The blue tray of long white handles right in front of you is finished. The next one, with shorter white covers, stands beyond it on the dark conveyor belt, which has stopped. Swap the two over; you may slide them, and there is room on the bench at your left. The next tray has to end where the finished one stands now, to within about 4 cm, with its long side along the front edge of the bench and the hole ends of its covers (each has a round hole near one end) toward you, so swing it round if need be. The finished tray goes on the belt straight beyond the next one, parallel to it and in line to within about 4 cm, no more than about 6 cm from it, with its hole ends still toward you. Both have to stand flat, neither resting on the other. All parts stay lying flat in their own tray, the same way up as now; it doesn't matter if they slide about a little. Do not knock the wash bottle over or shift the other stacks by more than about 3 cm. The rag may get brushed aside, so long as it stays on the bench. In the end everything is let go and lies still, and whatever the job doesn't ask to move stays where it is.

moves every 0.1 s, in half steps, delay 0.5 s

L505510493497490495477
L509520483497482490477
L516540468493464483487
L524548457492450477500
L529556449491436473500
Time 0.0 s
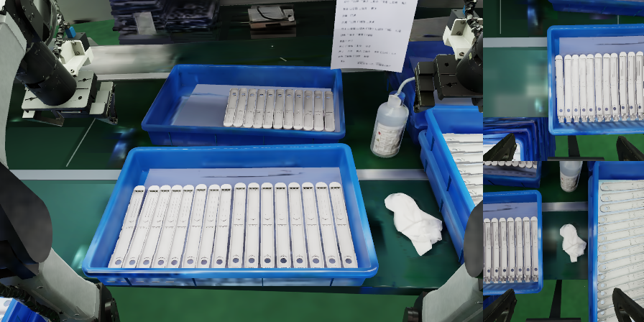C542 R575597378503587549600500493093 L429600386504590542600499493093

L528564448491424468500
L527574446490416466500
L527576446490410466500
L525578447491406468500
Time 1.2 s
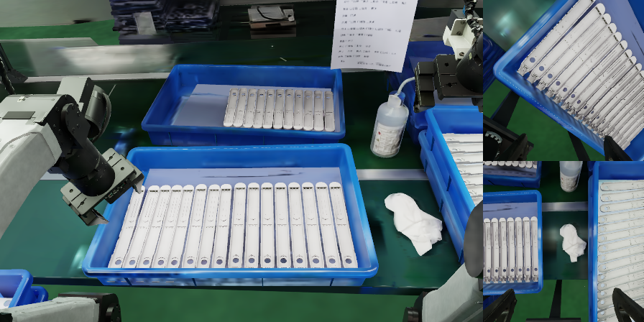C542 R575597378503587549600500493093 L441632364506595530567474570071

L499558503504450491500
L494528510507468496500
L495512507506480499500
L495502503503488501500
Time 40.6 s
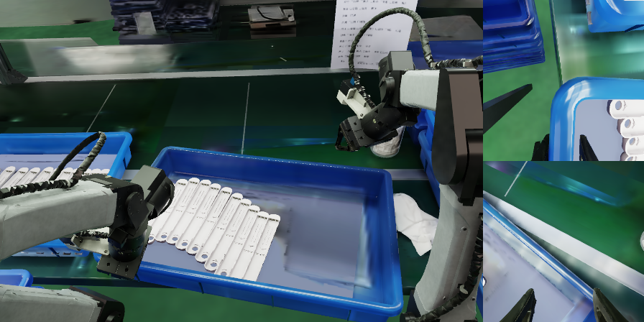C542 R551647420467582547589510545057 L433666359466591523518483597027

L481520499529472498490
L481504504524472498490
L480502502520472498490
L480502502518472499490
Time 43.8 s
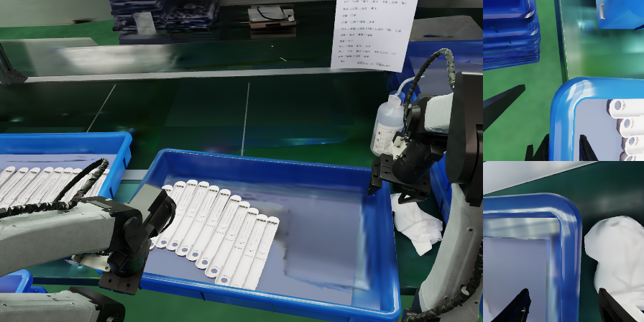C542 R567667396480595523595525480067 L433671357467590529517475595027

R503508494 L483500503517470497490
R503508494 L483500503517470497490
R502506495 L481500504517470497490
R502506495 L481500504517470497490
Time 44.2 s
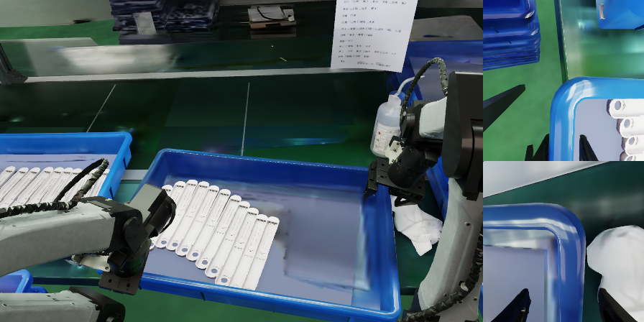C542 R567670398481595524595525480067 L433671357467590529517475595027

R502504495 L483500503517470497490
R500502496 L483500503517470497490
L481500504517470497490
L481500504517470497490
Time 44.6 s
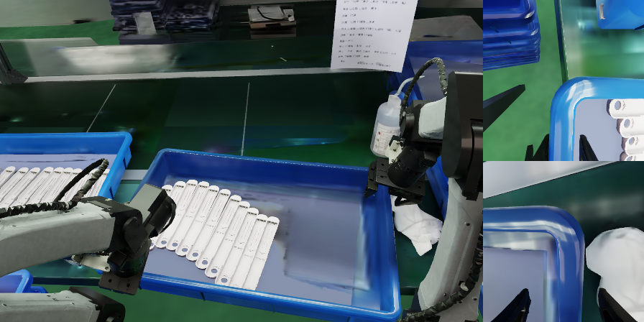C542 R567671398482595524595523480067 L433671357467590529517475595027

L481500504517470497490
L483500503517470497490
L483500503517470497490
L481500504517470497490
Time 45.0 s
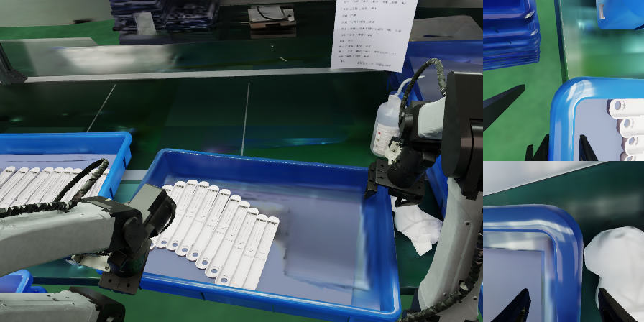C542 R568671398483596524595522479067 L433671357467590529517475595027

L481500504517470497490
L481500504517470497490
R504500502501500502470 L489498501511484499530
R506500503501500502470 L496496500503496501530
R506500503501500502460 L495494498501498502526
R505500504501500502462 L497494490495504503500
R503442533516498496474 L506474483
R505388562531498489475 L513454474
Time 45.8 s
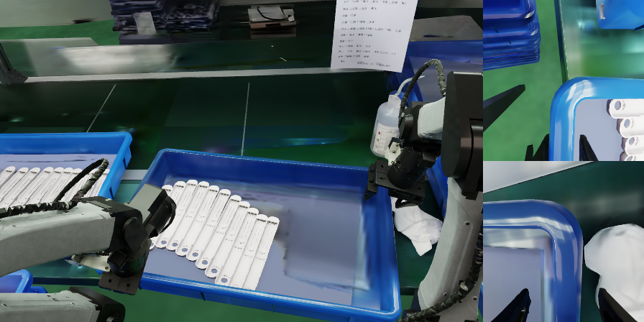C542 R567671397483596523595522479060 L433671357466590529516475595028

R487398562525496495475 L521418468489500501500
R469416563519492501490 L517390461485496502500
R453432571519488510490 L487392473471492498500
R438444577519486517490 L460404486462490494500
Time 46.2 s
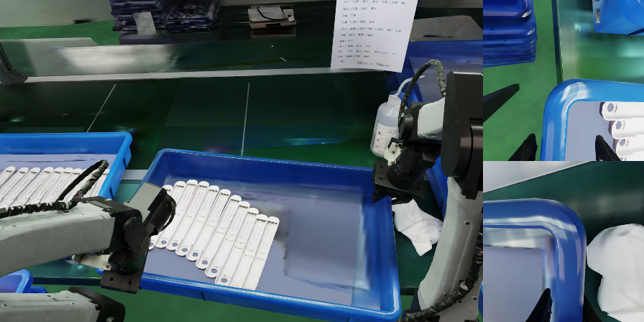C542 R567671397482596523595523480026 L433670359466589532513471595055

R427452594519484517490 L430432494452492488500
R419454605518482520490 L434450501448506481500
R415454606518484520490 L432460518455516473500
R415454597516486521490 L431462532463522463500
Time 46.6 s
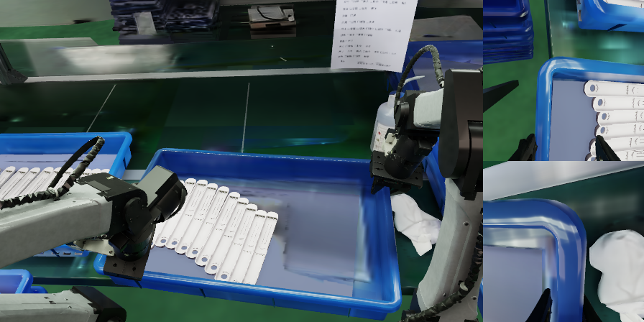C542 R566666400485596522596519481026 L439657360469589533514469594056

R423452576513490523490 L414466547475524459500
R430452563513492523490 L402466553486526455500
R440458541511496524490 L390474553499528457500
R448464525509498525490 L383480550507530459500
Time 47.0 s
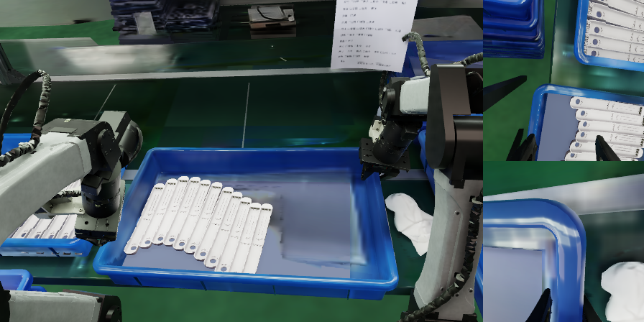C542 R562665411485596522598518489026 L426644365469594516496482598056

R465468520510500517490 L380488540517530465500
R480474521510500513490 L376492536522530469500
R494498515507502512490 L371498525527528475500
R509522508504502511490 L366502519531526482500
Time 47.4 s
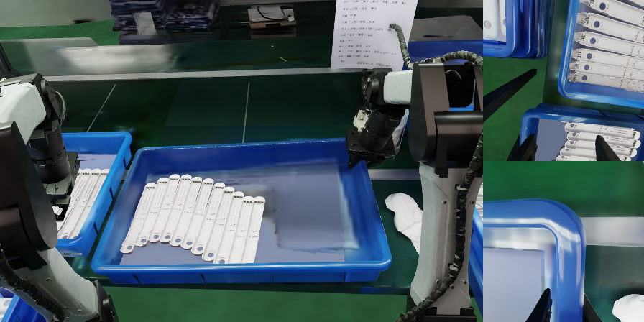C542 R558665420484596522598518495026 L405639375484599505491494599056

R509538500500502512490 L365512505535524489500
R507540492496502509490 L365516501536522495500
R502520492496502505490 L364528492539520503500
R503504494 L363538490539520508500
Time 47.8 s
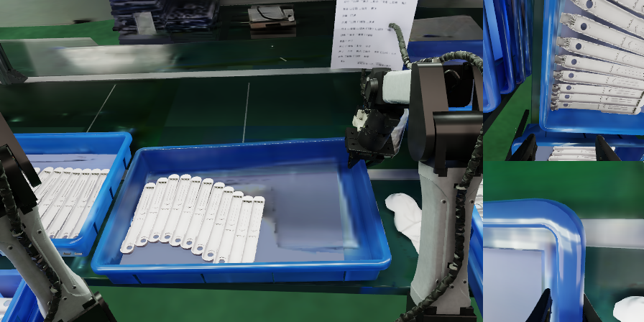C542 R558666420484596522598518495026 L378638382497599511493488599056

R504506491 L384554490535518513500
R504506491 L403562495531518514500
R504506491495504503490 L446556510526518513500
R504506491 L474550519521516509500
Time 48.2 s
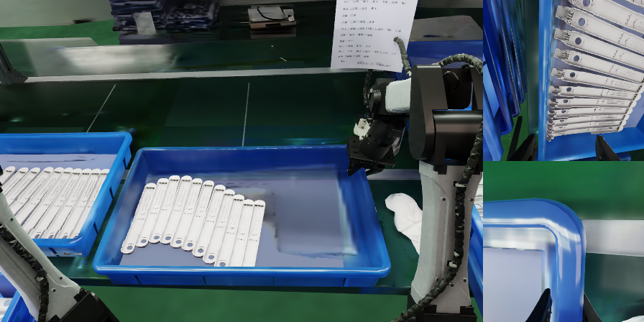C542 R558672420479595522597522495026 L352643379501597523494477597056

R502506492 L497550531516514505500
R501506493 L502554540514512501500
R499504494 L506558543511510499500
R499504494 L509558548510510497500
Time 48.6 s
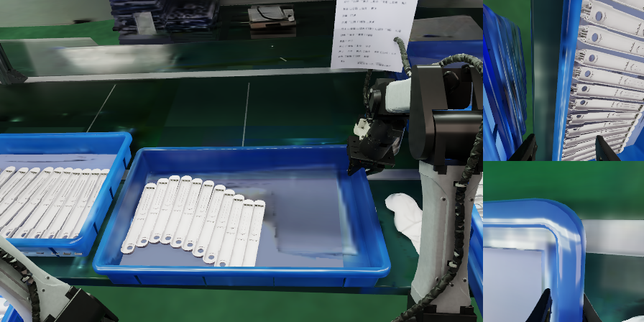C542 R558672420479595522597522495026 L332654373496594534497466594056

R499504494 L512548541510508497500
R499504494 L513538534510508497500
R500504496 L512524525509506495500
R500504496 L514512520509506495500
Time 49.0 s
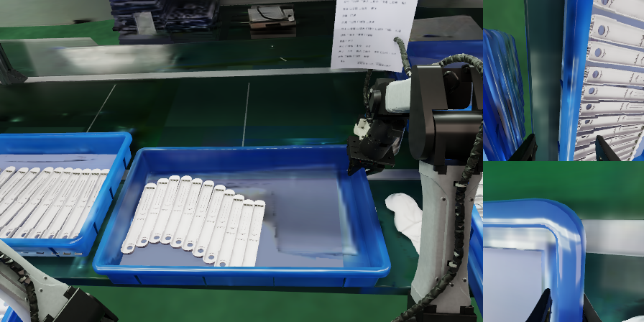C542 R558672420479595522597522495026 L329662375493592538501462593056

R500504496 L516506516508506493500
R500504496 L518502515508506493500
R500504496 L518502515508506493500
R500504496 L518504515508506493500
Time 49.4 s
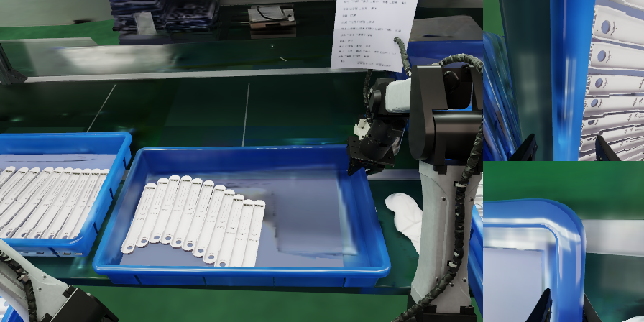C542 R558672420479595522597522495026 L328669379493592539503462592056

R500504496 L517504513506504494500
R500504496 L515504510504504495500
R500504496 L512506505
R500504496 L505504502
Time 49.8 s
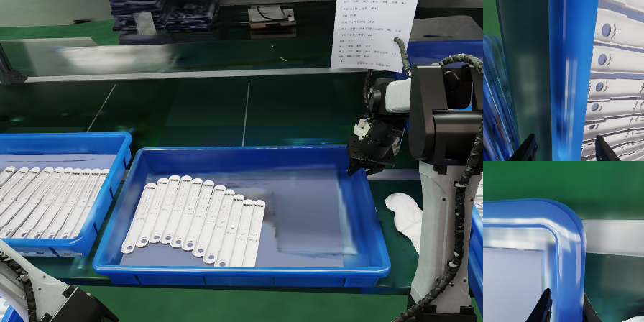C542 R558672420479595522597522495026 L328670379493592539503461592056

R500504496 L502502499
R500504496
R500504496
R500504496
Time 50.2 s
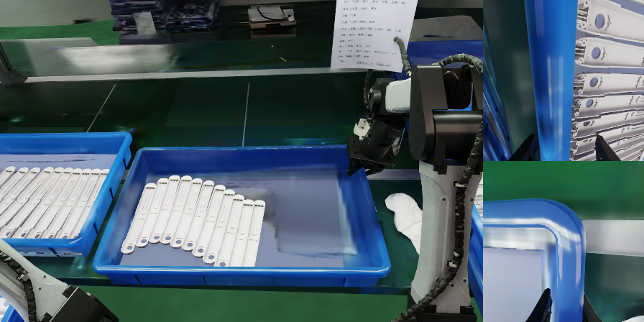C542 R558672420479595522597522495026 L330670381495591542504458591056

R500504496 L500502496500500500482
R500504496 L500504491500500500482
R500504496 L500504491500500500460
R500504496 L497502495500500500461
R500504496 L496498498501502502476
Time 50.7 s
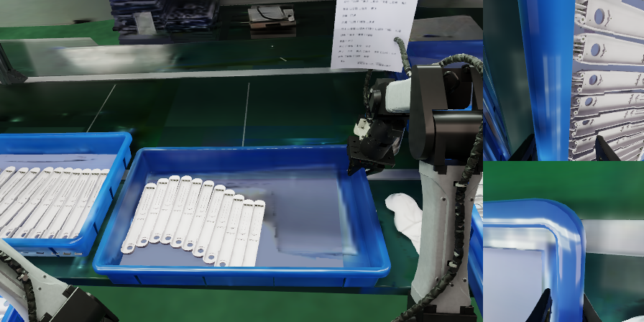C542 R558672420479595522597522495026 L330671382496591542504458591056

R500504496 L495498496500498500476
R500504496 L495498496500498500476
R500504496 L522542474486498487490
R500504496 L549584452474496474490
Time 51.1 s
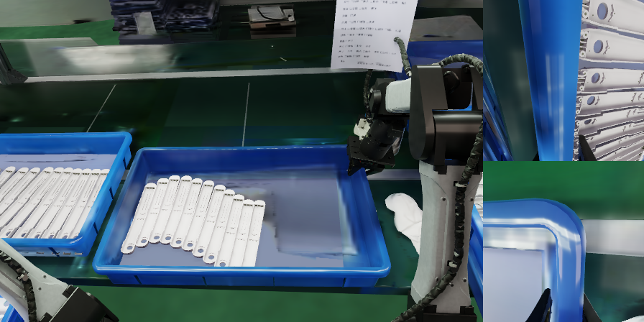C542 R558672420479595522597522495026 L331671381497591542505458591025

R500504496 L547582453474496474490
R500504496 L544580456476496477490
R500504496 L545580458476498477490
R500504496 L545578458476498477490
R500504496 L544580456476496477490
R500504496 L544580456476496477490
R500504496 L544578456476496477490
R500504496 L544580456476496477490
R501496511508492498531 L510464513506502499490
R501490527517482493531 L476348571537508520490
R504486528517482493525 L470324593541508523490
R504472539524480489500 L462300616545508527490
R507446537526480490500 L467312641547508526490
R511430535526482490500 L471330659551510524490
R519398529528482489500 L482352680552510519490
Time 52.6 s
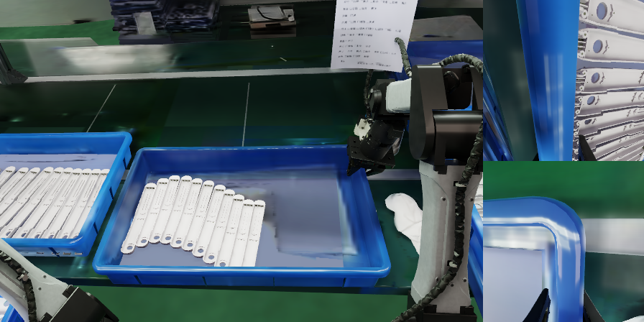C542 R558673419478595520597524493042 L331671381497591542505458591025

R526366529530482488500 L490364694557510516490
R528338509538488485500 L493344706563504517490
R529326486542494485500 L495324722569498521490
R524350461542498485500 L495306723574486520490
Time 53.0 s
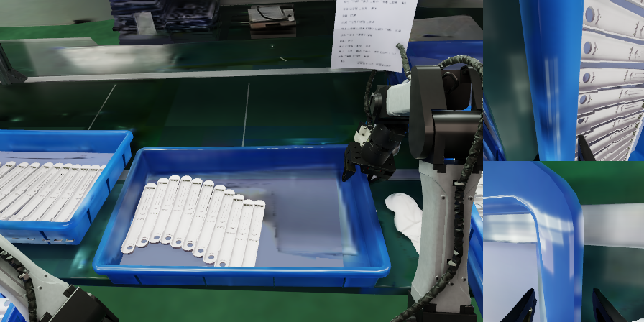C542 R558675417476596516597525493056 L329661388495590544508456590024

R521386451539502485500 L495290722579476522490
R516426468532504484500 L498276711581466521490
R514444485531504485500 L498262703585458521490
R515448519532498484500 L517254700587454520490
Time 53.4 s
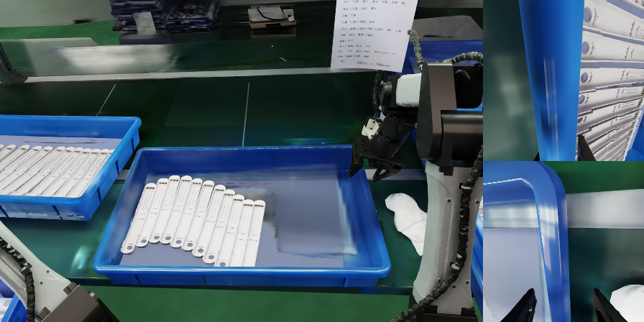C542 R561665413476596516596525492056 L330662407497588547509454588024

R517450534531494482500 L536248702589454519490
R518448545533492481500 L564240698590460518490
R517448546533490481500 L588234692592466517490
R517448546533490481500 L609230680592478517490
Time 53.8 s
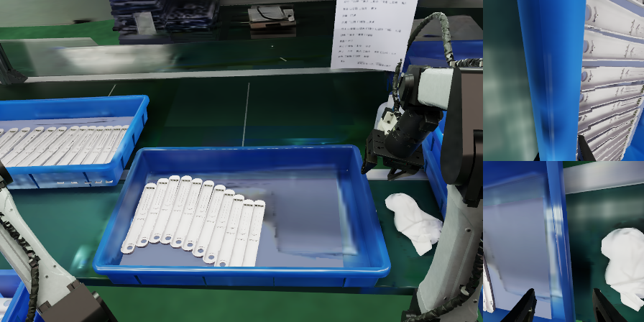C542 R562653399478595522596526486056 L339663429494587548499452588024

R517448546533488481500 L628220669593490518490
R515452542531490482500 L644214653590502518490
R511462535524490486500 L656210646589512519490
R508476526516494491500 L663212642589522519490
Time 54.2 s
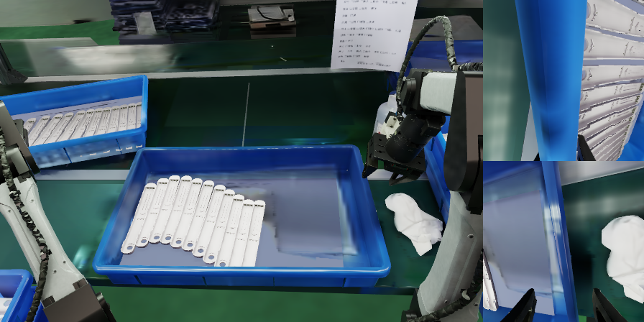C542 R562654397478595522595526483056 L353663446485587547480451585024

R503490517509496495500 L668214642589530519490
R500496509 L672214637589536519490
R498500504 L676214637588540517490
L682214631589542514490
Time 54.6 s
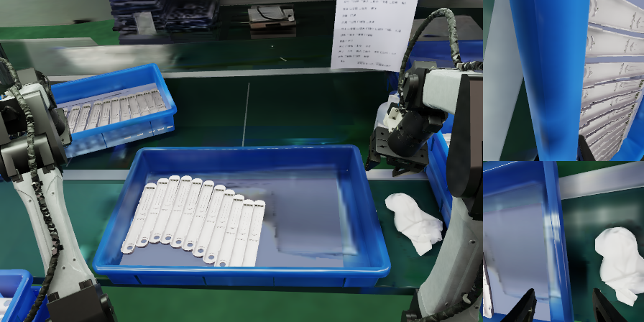C542 R564649400482594530596522486056 L374664458482586548469449580024

R496500498 L687212631590542513490
R496500498 L694218622590542509490
L698224618588540505490
L706228608589538503490
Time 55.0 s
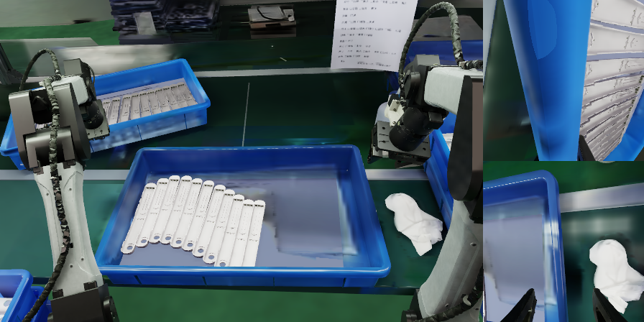C542 R565647403485593535598520490056 L397663465486585550473448581024

L714230602589534498490
L714232593587528495490
L712232589586524490490
L698236586585518488490
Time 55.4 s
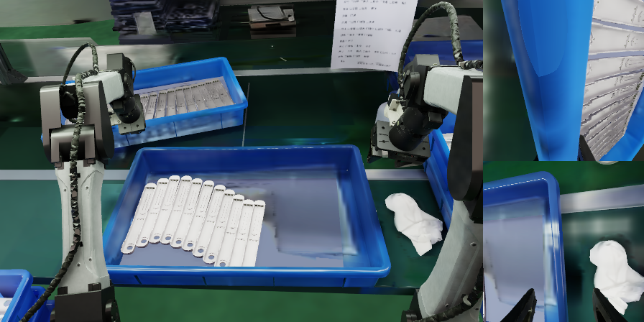C542 R565647403485593535598520490056 L422663469493585552482448584024

L682240590588512485490
L652248591586504481490
L629250590584498478490
L603256589580494480490
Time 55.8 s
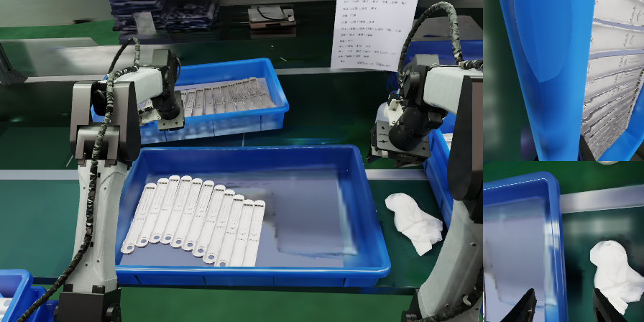C542 R565647403485593535598520490056 L450662469500586552492448585024

L584264583578490479490
L563272579578488479490
L549278571578488479490
L529310571574488481490
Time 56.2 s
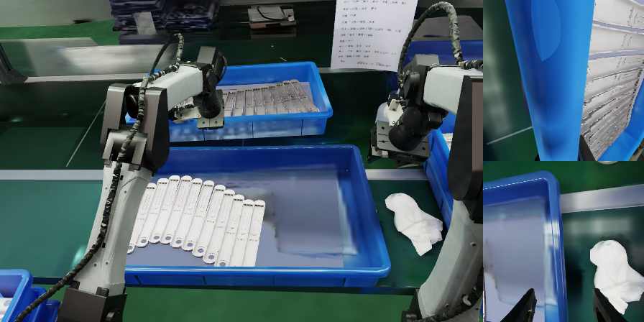C542 R565647403485593535598520490056 L476661466504586551500449586023

L516340569569486484490
L500398544548488491490
L488458523528488500490
L475518484502492508490
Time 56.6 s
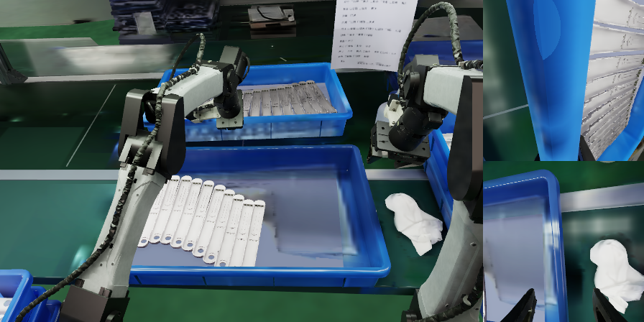C542 R565647403485593534598520490056 L486661465505586552501448586023

L463576447478496517490
L467562450477496516490
L473538456477498513490
L473536456477498513490
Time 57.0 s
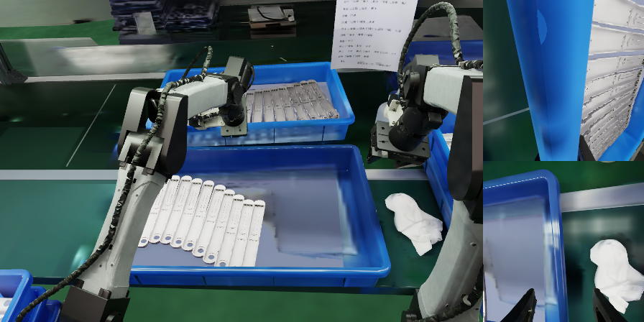C542 R565647403485593534597520490056 L488666464504583556500444583023

L473536456477498513490
L473536456477498513490
L473536456477498513490
L473536456477498513490
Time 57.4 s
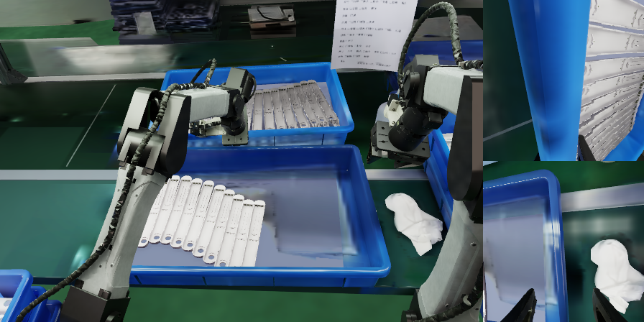C542 R565647403485593534597520490056 L487670464502582557500443582024

L473536456477498513490
L490414506514496497490
L505292557551492480490
L519202590577492470490
L532116617601492459490
L537110606597498461490
L539120588594504463490
L533158571591506467490
L532172560591508469490
L528176558591508469490
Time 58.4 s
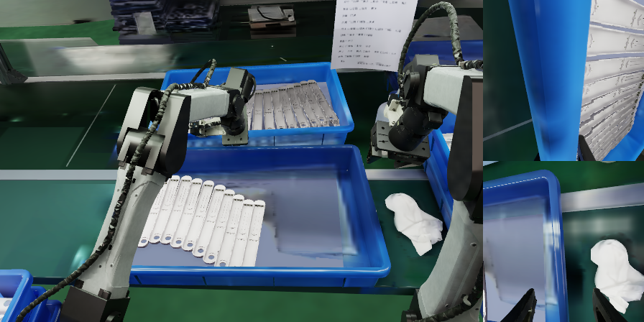C542 R565647403485593534597520490056 L488669464503582558500442582024

L530178561591508469490
L533188571589506470490
L536200576587506471490
L537214578587506471490
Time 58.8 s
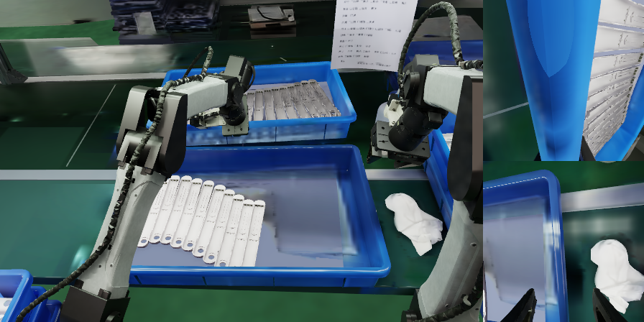C542 R565647403485593534597520490056 L488664464506582557500443582024

L540226574585506472490
L533254571582502474490
L529282571578500476490
L516348553561496482490
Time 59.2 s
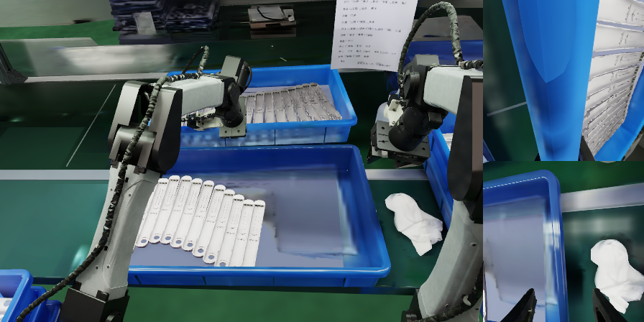C542 R565647403485593534597520490056 L488663461508583556501444583023

L505412536541494491490
L493476499514498501490
L482538464487500510490
L483530466487500510490
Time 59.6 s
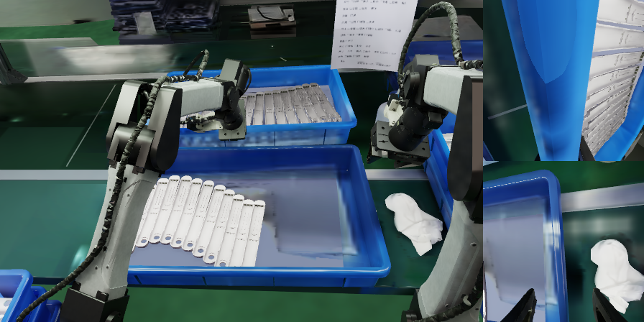C542 R565647403485593534597520490056 L488664460508582557501443582023

L483516470488500507490
L484512472486500508490
L484510472486500508490
L484508472486500508490
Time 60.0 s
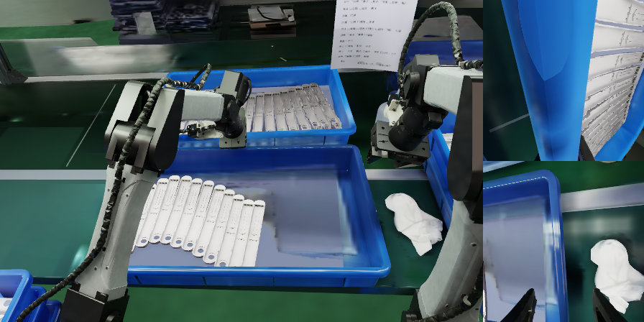C542 R565647403485593534597520490056 L488669459508579561501439579023

L482508473486500508490
L484510472486500508490
L486510471486500508490
L496496493497500502515
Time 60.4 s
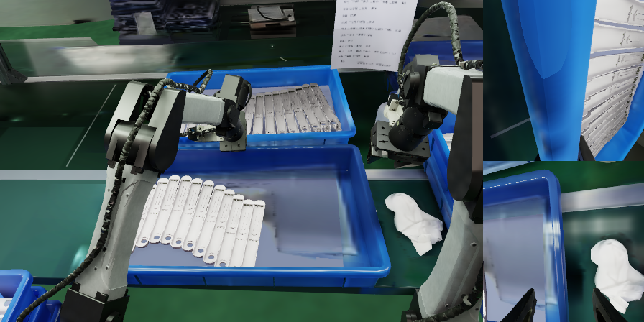C542 R565647403485593534597520490056 L488670459508578561501438579023

L505482513508500498515
L504480511508500498513
L502488503
L502476495
L502462483
L499436466
L500414456505498497500
L502398460503498498500
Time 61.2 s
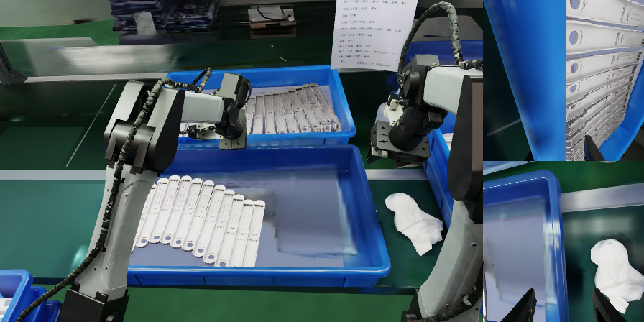C542 R565647403485593535597520490056 L487669460508578562502437578036

L503390469502498499500
L501410486500498500500
L498426497498498501500
L502440512504496500500
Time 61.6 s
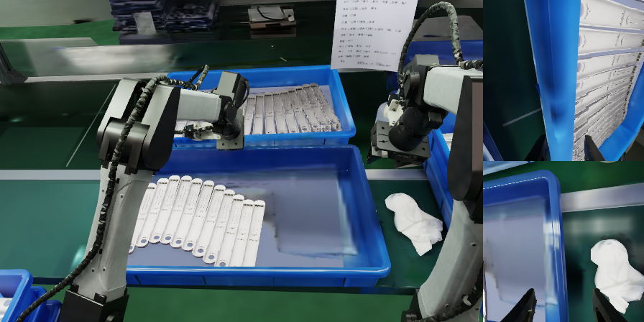C542 R565647403485593535597520490056 L486666455507579560503439580036

L506450519510496497500
L509456525515496494500
L512458530518496492500
L514454536520496491500
